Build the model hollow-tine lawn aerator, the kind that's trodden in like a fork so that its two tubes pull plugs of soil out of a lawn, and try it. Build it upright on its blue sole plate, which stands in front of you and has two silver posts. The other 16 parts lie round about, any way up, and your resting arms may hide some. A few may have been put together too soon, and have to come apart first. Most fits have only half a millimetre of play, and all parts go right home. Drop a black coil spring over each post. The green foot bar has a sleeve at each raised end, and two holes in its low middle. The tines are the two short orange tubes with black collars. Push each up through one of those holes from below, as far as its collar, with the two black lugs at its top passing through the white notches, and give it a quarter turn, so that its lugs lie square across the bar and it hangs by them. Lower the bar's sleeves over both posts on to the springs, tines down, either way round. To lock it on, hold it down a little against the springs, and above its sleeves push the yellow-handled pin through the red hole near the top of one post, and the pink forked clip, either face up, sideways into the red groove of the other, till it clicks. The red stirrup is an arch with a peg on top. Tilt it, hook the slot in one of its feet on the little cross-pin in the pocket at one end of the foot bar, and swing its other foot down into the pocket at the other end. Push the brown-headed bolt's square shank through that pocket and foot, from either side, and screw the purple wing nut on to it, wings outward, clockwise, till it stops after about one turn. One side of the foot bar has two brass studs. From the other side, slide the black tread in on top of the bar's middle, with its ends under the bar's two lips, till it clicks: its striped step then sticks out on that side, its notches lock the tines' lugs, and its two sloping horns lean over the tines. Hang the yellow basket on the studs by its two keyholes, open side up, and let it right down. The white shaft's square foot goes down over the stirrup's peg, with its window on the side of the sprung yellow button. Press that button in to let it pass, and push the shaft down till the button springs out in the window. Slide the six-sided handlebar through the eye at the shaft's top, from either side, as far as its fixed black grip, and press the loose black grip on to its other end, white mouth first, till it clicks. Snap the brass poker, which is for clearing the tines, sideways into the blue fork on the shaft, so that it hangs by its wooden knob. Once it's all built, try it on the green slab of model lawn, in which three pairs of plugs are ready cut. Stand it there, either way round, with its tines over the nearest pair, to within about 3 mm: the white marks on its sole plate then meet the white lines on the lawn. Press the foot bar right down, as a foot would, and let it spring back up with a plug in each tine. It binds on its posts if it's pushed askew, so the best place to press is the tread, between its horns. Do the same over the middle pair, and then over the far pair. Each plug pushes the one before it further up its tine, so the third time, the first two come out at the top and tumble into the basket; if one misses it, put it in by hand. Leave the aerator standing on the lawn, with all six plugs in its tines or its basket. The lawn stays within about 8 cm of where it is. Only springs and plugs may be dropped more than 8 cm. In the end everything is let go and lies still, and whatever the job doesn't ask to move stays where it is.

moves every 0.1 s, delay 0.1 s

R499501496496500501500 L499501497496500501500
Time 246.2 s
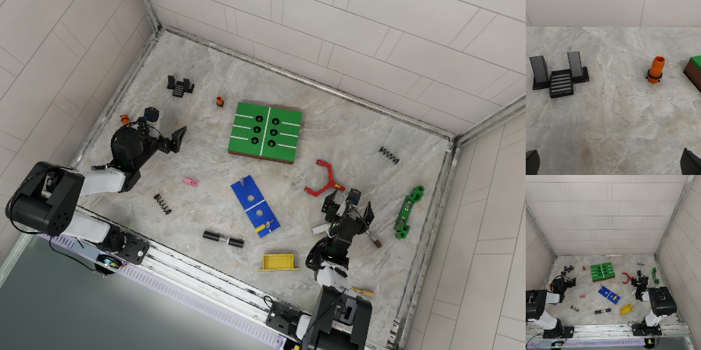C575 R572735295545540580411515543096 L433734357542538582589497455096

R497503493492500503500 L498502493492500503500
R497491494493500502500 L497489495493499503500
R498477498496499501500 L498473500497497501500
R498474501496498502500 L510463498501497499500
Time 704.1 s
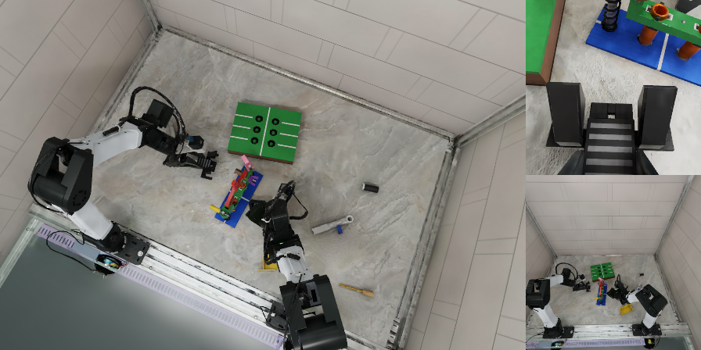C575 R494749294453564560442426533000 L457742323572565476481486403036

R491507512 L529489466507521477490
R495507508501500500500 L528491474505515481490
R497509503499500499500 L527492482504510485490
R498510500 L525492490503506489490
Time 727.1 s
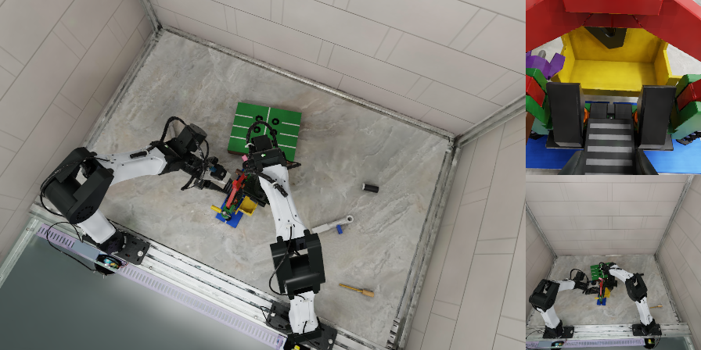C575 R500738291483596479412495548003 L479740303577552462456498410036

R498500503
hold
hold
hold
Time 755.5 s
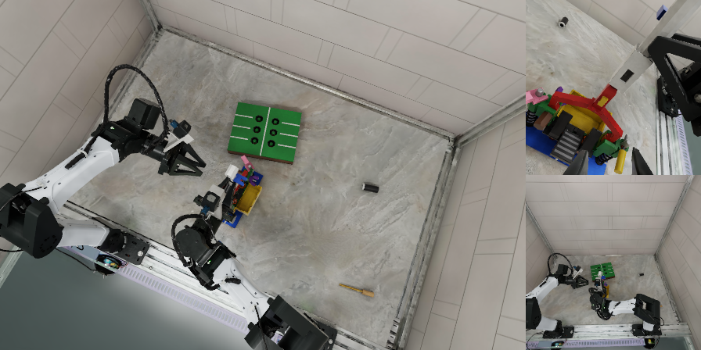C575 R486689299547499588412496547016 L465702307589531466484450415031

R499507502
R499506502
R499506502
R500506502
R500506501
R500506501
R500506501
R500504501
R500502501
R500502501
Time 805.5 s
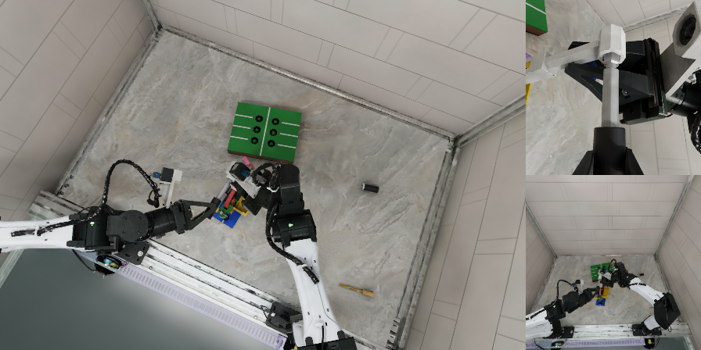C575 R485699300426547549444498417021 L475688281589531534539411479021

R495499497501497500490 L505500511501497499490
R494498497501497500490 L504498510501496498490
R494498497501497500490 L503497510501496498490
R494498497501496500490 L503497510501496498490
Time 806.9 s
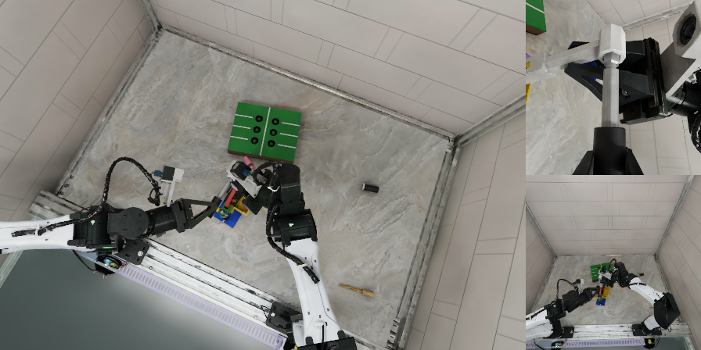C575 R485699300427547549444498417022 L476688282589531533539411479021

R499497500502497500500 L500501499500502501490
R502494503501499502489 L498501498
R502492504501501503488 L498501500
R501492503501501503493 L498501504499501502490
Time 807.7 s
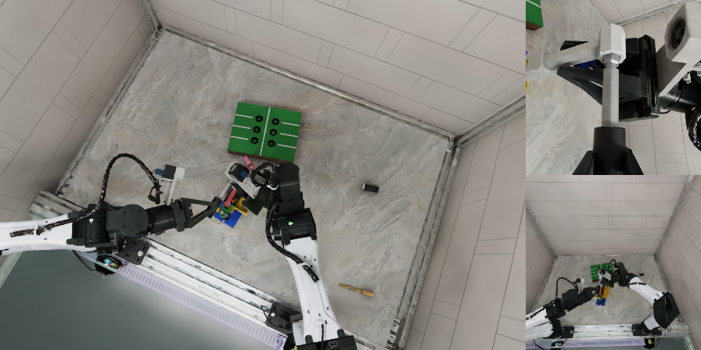C575 R485700300427550547446501416024 L476687281590532530539410479021

R499494501500500503500 L503505509502498501490
R499494501 L503504510502499501490
R498494500 L504504511
R498494500 L505503512500499501490
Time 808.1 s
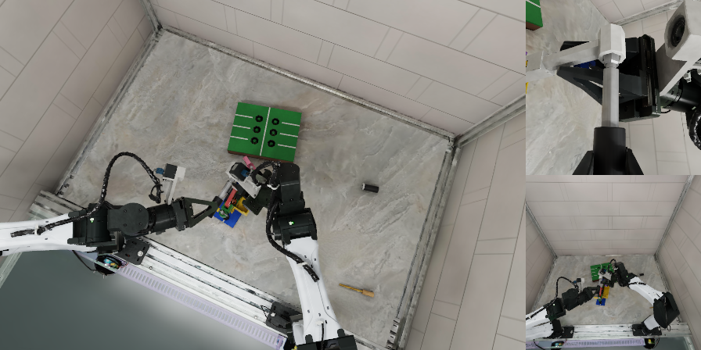C575 R486700300427550547445499417024 L476687282590532529539411478021

R497494500502499502500 L506503512501497501490
R497494499502498502500 L506502513501496500490
R496494498502498501500 L504501512501496499490
R496494498502498501500 L503501511501496499490
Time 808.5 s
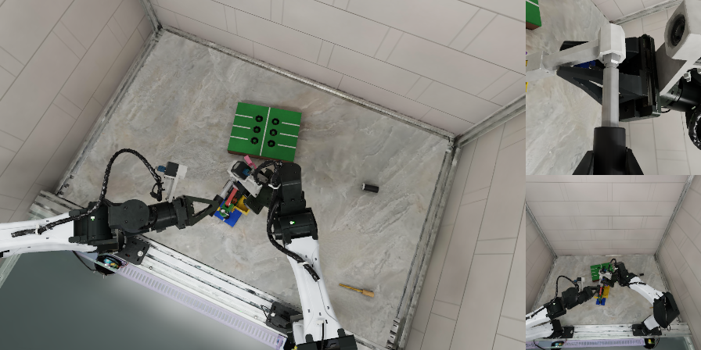C575 R486700300428549548444498417024 L477687282590532528539411478021

R496495498502498501500 L503501511501496499490
R495495498502497501500 L503501511501496499490
R495494498502497501500 L503501511501496499490
R495495498502497501500 L503501511501496499490
R495495498502497501500 L503501511501496499490
R495495498502497501500 L503500511501496499490
R495495498502497501500 L503501511501496499490
R495494498502497501500 L503501511501496499490
R495494498502497501500 L503501511501496499490
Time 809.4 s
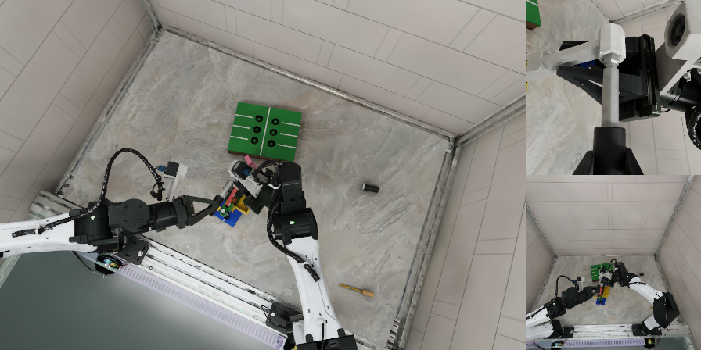C575 R487700300428549548444498417024 L477687283591532528539411478021

R495494498502497501500 L503501511501496499490
R495494498502497501500 L503500511501496499490
R498494500502499501500 L501503508503496501490
R500494501501500500500 L498505506504497504490
R500494501 L497505504505497505490
R500494501 L496507502505498506490
R500494501 L497505500504499505490
R500494502 L497503498504500504490
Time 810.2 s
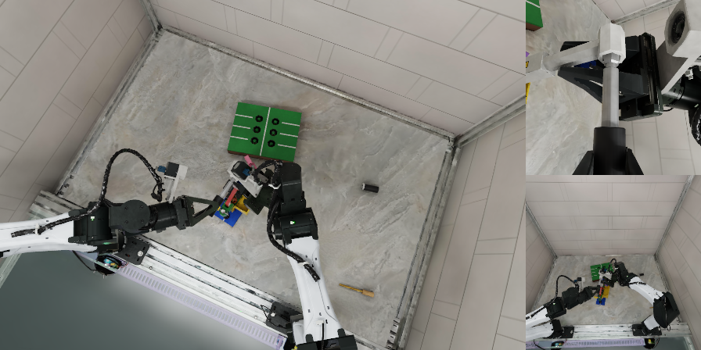C575 R486700300427549547444498417024 L476687282590533528540412475021

R501495503 L497503498503500503490
R505497506503503498500 L497504498502500503490
R507498509504505497500 L498503498
R507498509504505497500 L498503498
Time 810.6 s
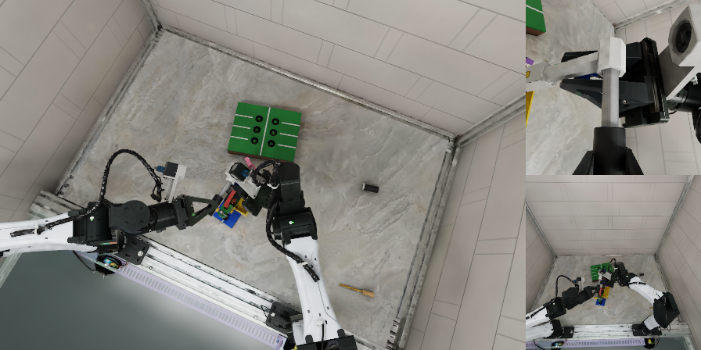C575 R484699298424548544448495415024 L476687283589534530542413474021

R507498509504505497500 L498503498
R507499508503505497500 L498503498
R507499507503504497500 L498503497
R506499506502503498500 L499503498
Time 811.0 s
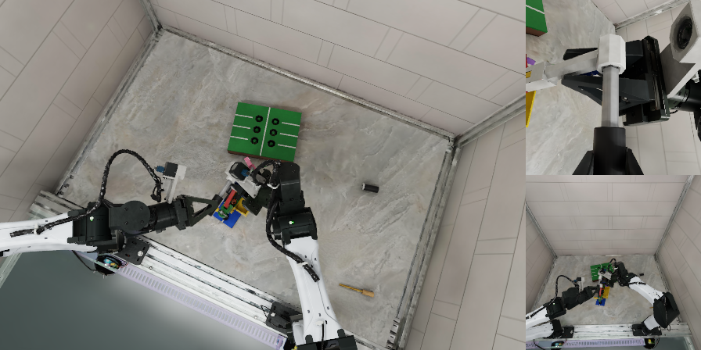C575 R485699299425548546446497416024 L476687283589534530542413474021

R504499504502502499500 L499502499
R504499503 L499502499
R503499503 L499502499
R502499502 L499502499
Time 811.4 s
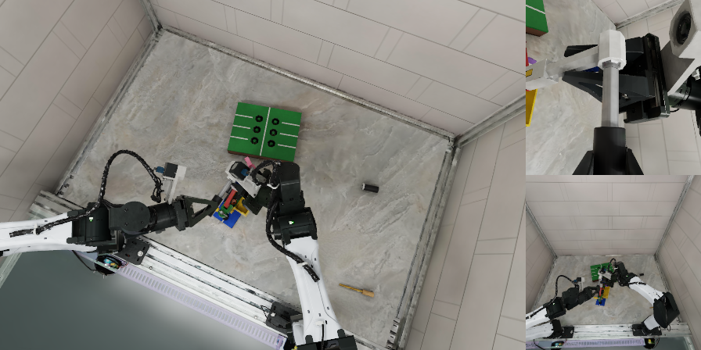C575 R485699300426549546446498416024 L476687282589535530543414473021

R501499502 L500502500
R501499502 L500502500
L500502500
L500502500
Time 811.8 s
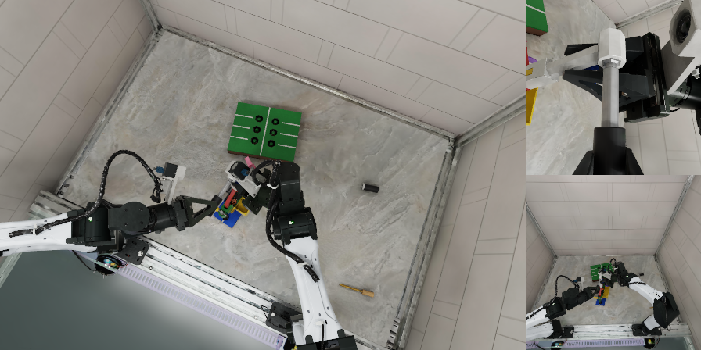C575 R485699300426549547445498416024 L476687282589535530543414473021

L500502500
L500502500
L500502500
L501502501
L502501501499499501490
L502501503
L503501504
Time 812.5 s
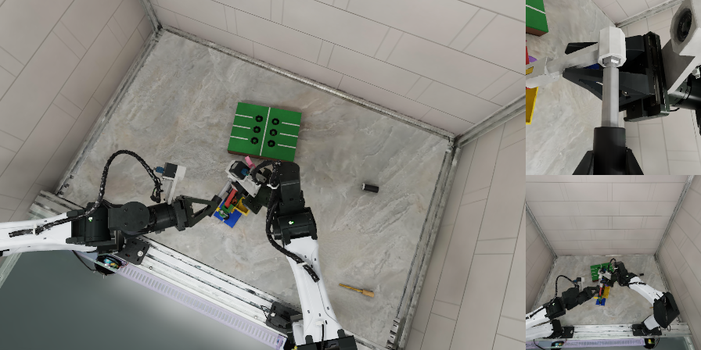C575 R485699300427549548445499416024 L476687282589535530543414473021

L504501505
L504501506
R501501498 L504501507
R501502498 L504502507
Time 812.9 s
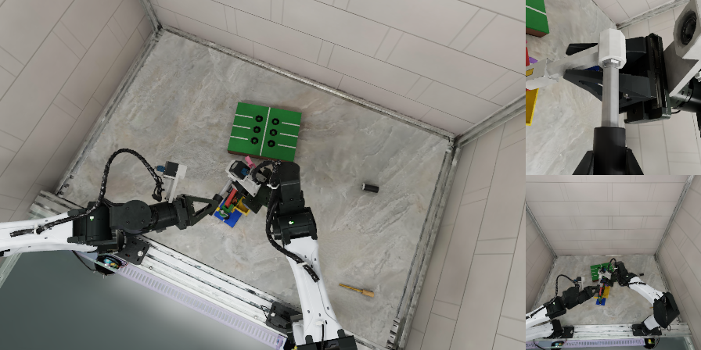C575 R485698301427548548445500416024 L476687283588535530544414474021

R501502498 L505502507
R500502498 L506502507
R500502498 L506501507
R500502498 L505502508
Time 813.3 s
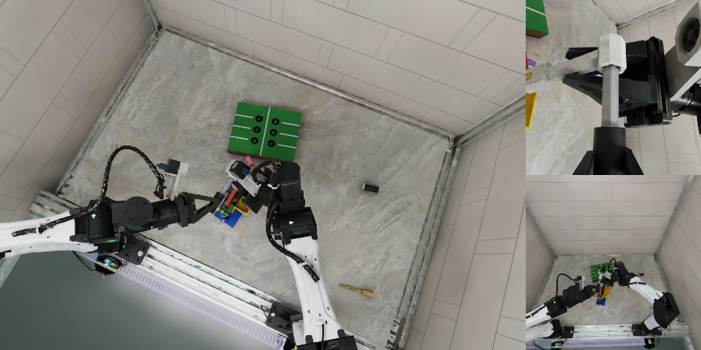C575 R485698301427548548445500417024 L477687285589535530543414474021

R500502498 L504501506
R499502497 L503501505
R499502497 L503501504
R499502497 L503501505
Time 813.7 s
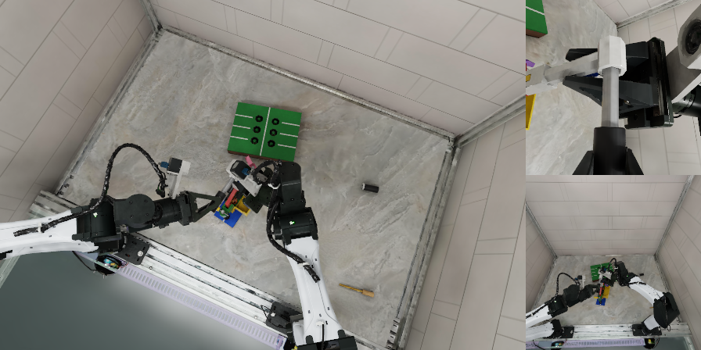C575 R486698301427548549445500417024 L478688285589536529543414474021

R499503498 L502501505
R499503498 L502501505
R499503498 L501501505
R499503498 L501501505
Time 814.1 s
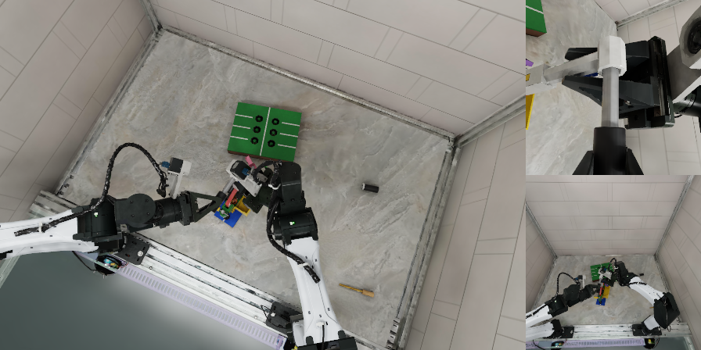C575 R486698301427548549445500417024 L478688285589536528543414474021

R499503498 L500501504
R498503498 L500501504
R498503498 L500501503
R498503498 L500501503
R499503498 L499501503
R500503498 L499501503
R500503499 L499501503
R500503499 L499501503
R499503498 L499501503
R500503499 L499501503
R500503499 L499501502
R500503499 L499501502
R500502499 L499501502
R500502499 L499501502
R500502499 L500499498498497501490
R499502498 L502498494496496502490
R499502498 L502498495496495501490
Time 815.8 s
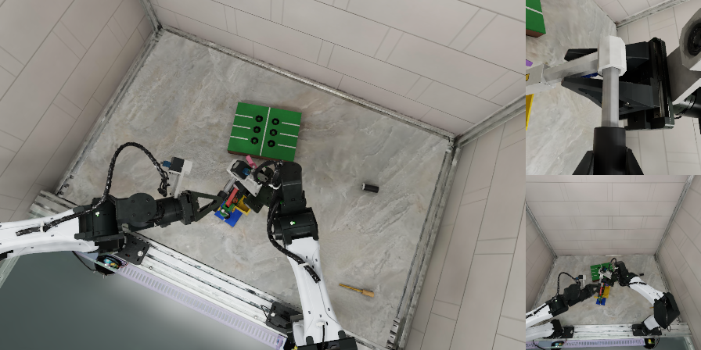C575 R486698301427548549444500417024 L479688285589536529543414474021

R499502499 L501498495497495501490
R499502499 L499499497497498500490
R499501499 L499498499497499501490
L499499500498501500490
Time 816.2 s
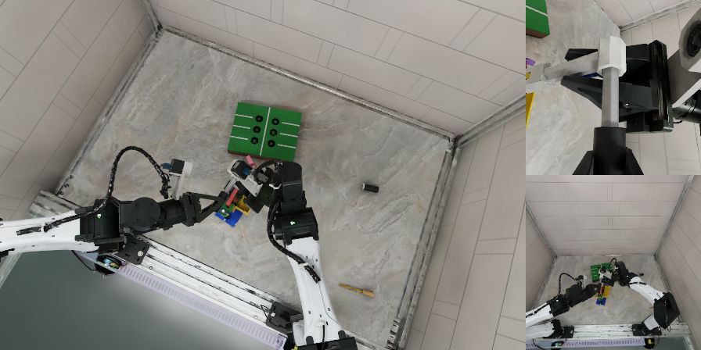C575 R486698301427548549444500417024 L479687285587537532545414477021

L499499501
L500500497499504499490
L501501496500503499490
L502501496
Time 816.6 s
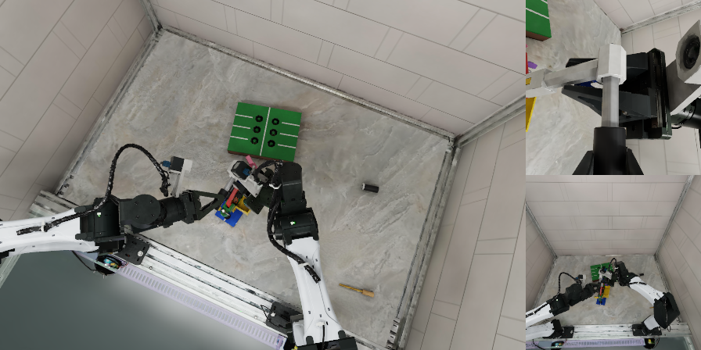C575 R486699300427549548444499417024 L479687286587538533546414478021

L504501496500501499490
L504501498499501500490
R499499501 L504500500
R498498500 L503500500499502500490
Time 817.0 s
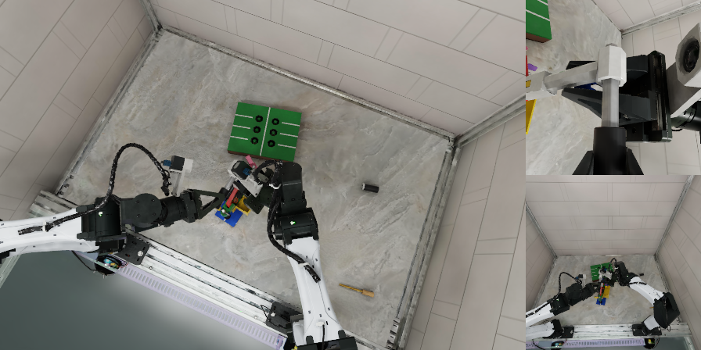C575 R487699300428549549444499417024 L480687287587538533546414478021

R498497500 L503500501499503499490
R498497500 L504500501499503499490
R498497500 L504500501
R498498500 L503500498
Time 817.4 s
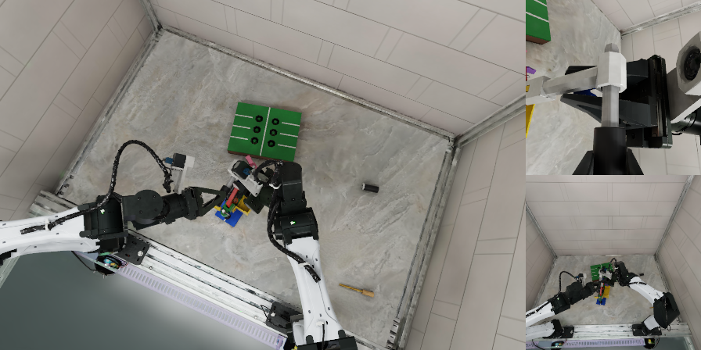C575 R487699301428549549444499417024 L481687289587537533545414478021

R498498500 L502500497
L502500493499503500490
L502500493499503500490
L502500493499503500490
L502500493499503500490
L502500493499503500490
L501500494499503500490
L501500494
L501500494
L501500494
L501500494
L501500495
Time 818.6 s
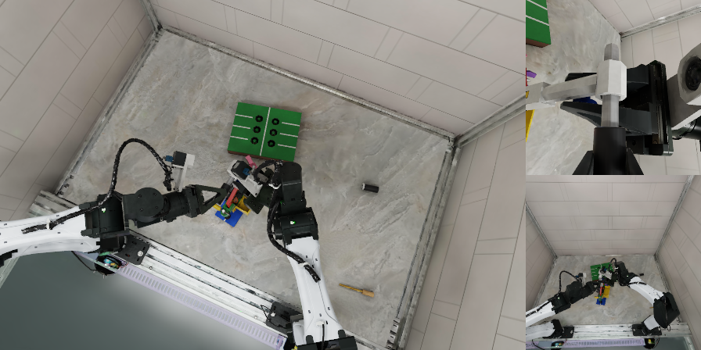C575 R486699300427549548444499417024 L481687290587537533545414478021

L501500496
L500501497
R502500502 L500501498
R502500502 L500501498
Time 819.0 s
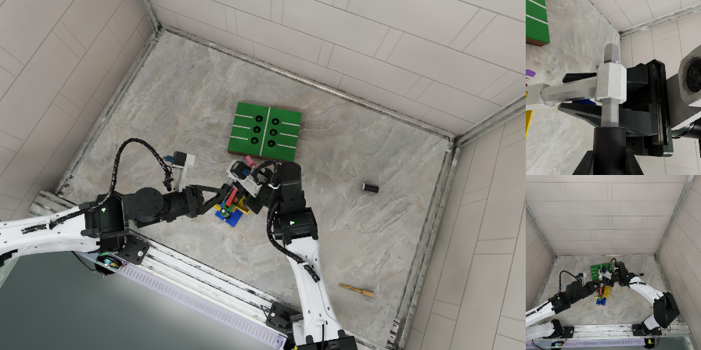C575 R486699300426548547445499416024 L481687289587537533545413478021

R502500502
R502500502
R502500501 L501501501500500500490
R502500501 L502501504501500499490
R502500501 L504501506
R502500501 L505501508502500498490
R502500501 L506501510
R502500501 L506501512
R502500501 L505501512
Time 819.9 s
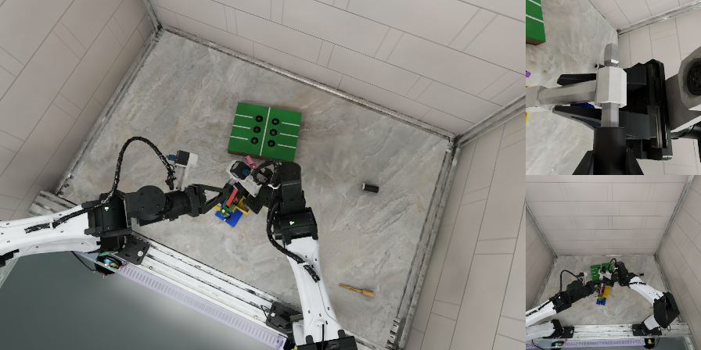C575 R486699300426548548445499416024 L483687290588536531544413477021

L505501512
L504501511
L503500510
L502500508
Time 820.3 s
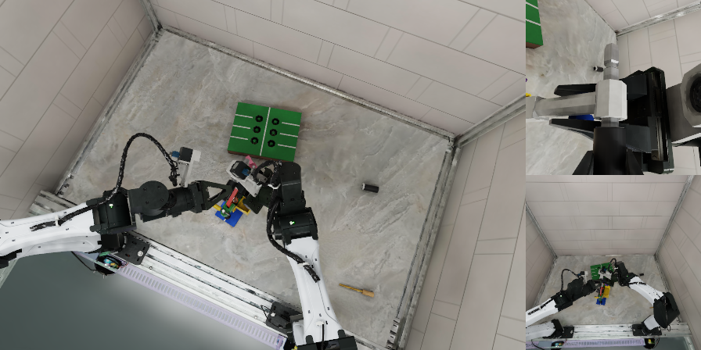C575 R486699300427548548445499417024 L484687292588535531543413477021

L501500507
L500500506
L500500506
L500500506
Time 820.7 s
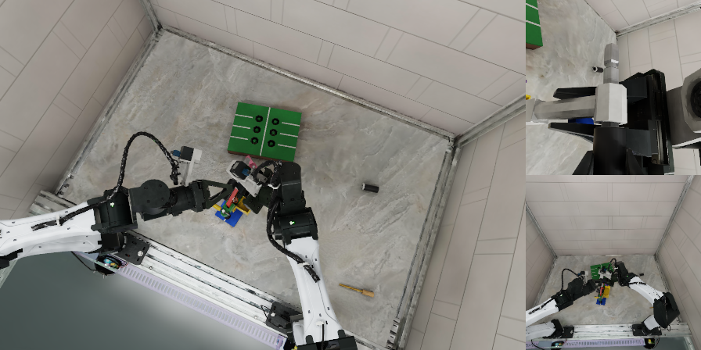C575 R486699300427548548445499417024 L484687292588535531543413477021

L500500505
L500500504
L499500502
hold
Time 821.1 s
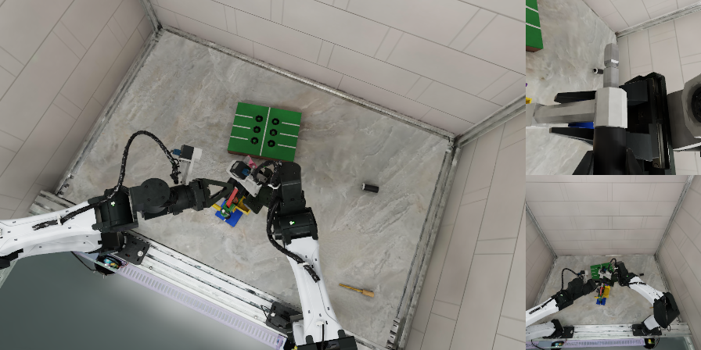C575 R486699300427548548445499417024 L485687293588535532543413476021

hold
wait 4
R500500500500500500516 L500500500
R500500500500500500516 L501501497500501500490
R500500500500500500509 L501501497
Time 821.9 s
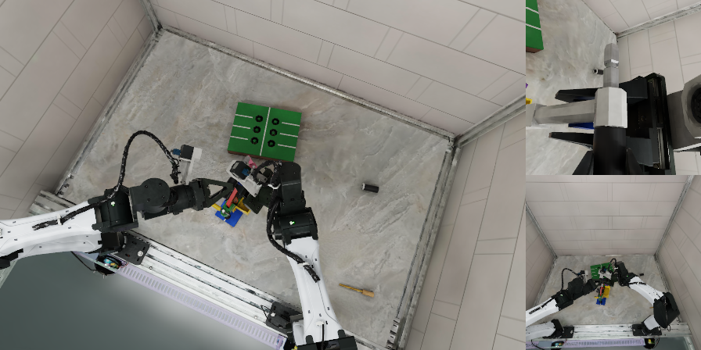C575 R486699300427548548445499417034 L485687293588535532543413476021

L501501497
L501501497
L501501497
L501501497
L501501497
L501501497
L501501497
L500501498
hold
R507495495501502500500
R514491490503504500500
R520488483503504500500
R524487479503504500500
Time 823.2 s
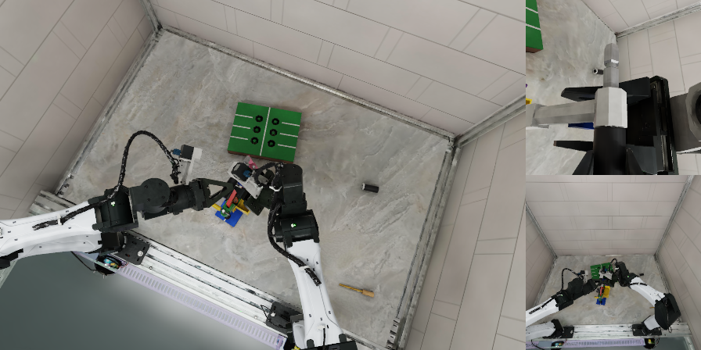C575 R488697298428547550443501418039 L485687293588535532543413476021

R521489482
R516495483
R513498482497498500505
R513499480496496500505
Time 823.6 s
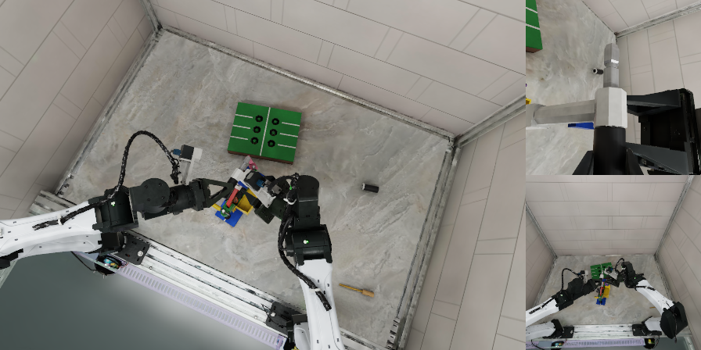C575 R495692295430546555439503420040 L485687293588535532543413476021

R521499480490503502506
R528497482485509504500
R538497497479520506500
R545498511475528508500
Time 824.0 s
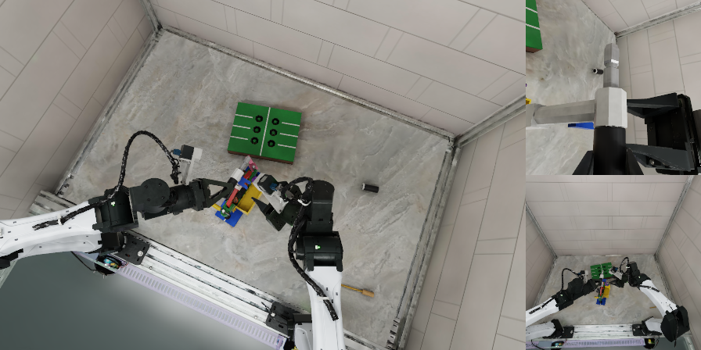C575 R503693291434551555434495425046 L485687293588535532543413476021

R547509522470534509500
R549523528465539510500
R552536528461545511500
R557540527459550511500
